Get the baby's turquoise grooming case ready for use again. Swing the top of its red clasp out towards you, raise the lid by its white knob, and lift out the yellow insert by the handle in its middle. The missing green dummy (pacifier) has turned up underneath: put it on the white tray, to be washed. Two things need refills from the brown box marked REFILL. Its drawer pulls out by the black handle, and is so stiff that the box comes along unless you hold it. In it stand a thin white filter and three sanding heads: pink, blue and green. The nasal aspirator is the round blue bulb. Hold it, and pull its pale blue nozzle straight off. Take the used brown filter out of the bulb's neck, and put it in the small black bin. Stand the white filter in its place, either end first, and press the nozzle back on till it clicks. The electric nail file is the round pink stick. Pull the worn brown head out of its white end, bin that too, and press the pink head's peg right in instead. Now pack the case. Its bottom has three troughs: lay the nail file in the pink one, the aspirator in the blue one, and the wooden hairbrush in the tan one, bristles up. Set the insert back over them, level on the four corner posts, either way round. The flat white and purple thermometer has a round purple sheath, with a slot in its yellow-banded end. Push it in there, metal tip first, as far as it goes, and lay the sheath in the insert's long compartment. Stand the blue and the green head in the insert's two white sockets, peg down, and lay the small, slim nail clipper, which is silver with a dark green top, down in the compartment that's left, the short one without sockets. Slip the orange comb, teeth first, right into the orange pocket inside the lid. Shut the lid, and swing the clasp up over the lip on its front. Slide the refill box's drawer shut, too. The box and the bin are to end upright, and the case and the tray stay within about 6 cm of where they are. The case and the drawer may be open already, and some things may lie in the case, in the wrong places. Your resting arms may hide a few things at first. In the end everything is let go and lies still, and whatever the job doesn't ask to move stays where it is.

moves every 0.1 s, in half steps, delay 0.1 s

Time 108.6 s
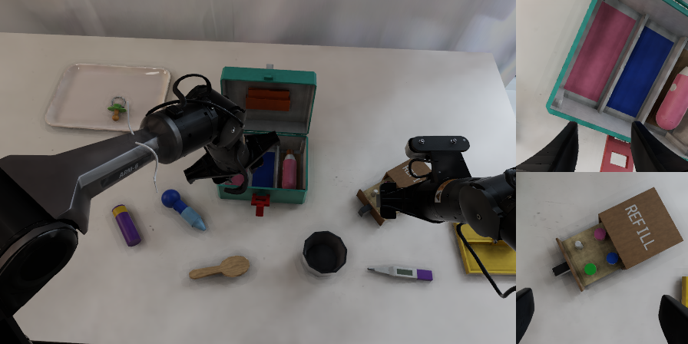C560 R565642318501590543600499500096 L493649336512598518592483535038

L568494521501532494500
L567500520501534494500
L562504519499532496500
L556506515499530496500
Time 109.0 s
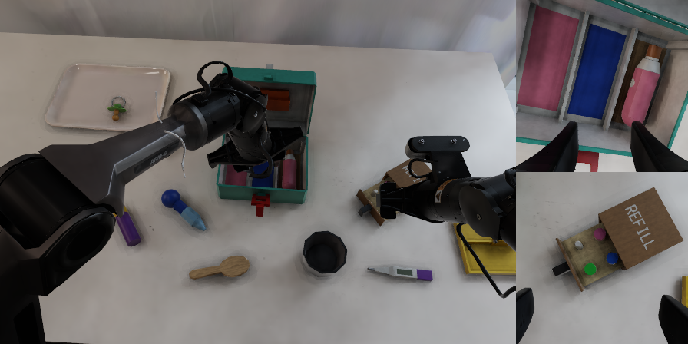C560 R565642318501590543600499500096 L503650341518597515596479519038

L539504508499522496500
L531506504500520497500
L528510504500518497500
L525510504500516497500
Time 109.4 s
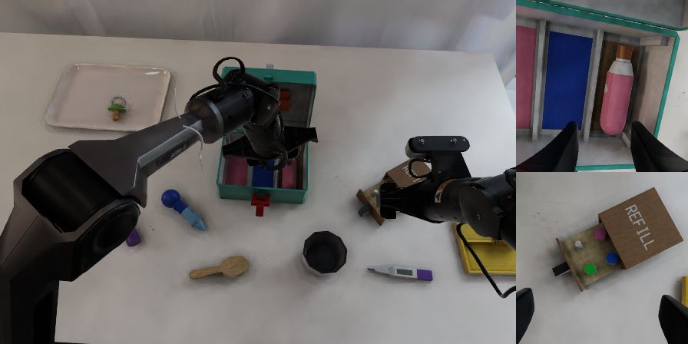C560 R565642318501590543600499500096 L510652343522597513597477507038

L522508503500514497500
L522504503500514497500
L521502504500512497500
L521504504500512497500
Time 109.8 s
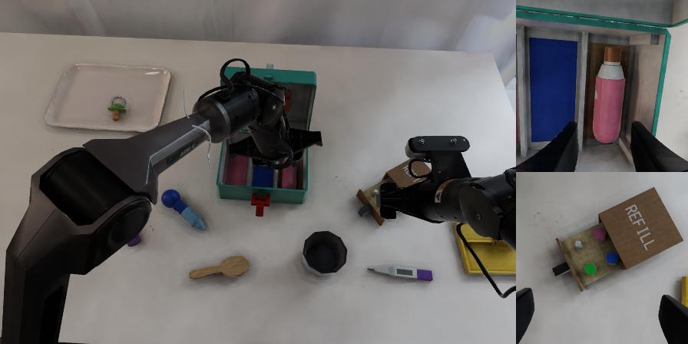C560 R565642318501590543600499500096 L513655344524596511597476500038

L520504503500512497500
L514502499500510497500
L509498498499506498500
L506494498
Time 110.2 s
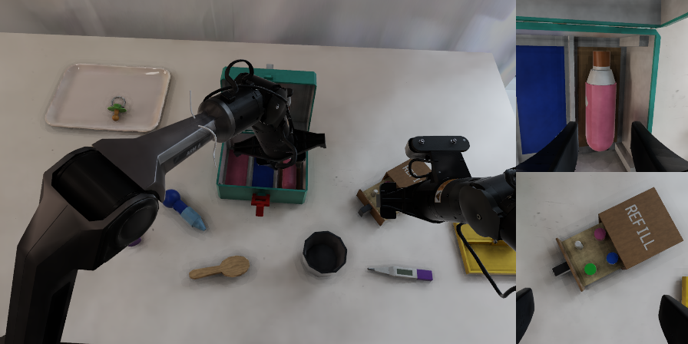C560 R565642318501590543600499500096 L515657345526596510597475495038

L504492499
L504492499
L503492498
L502494499
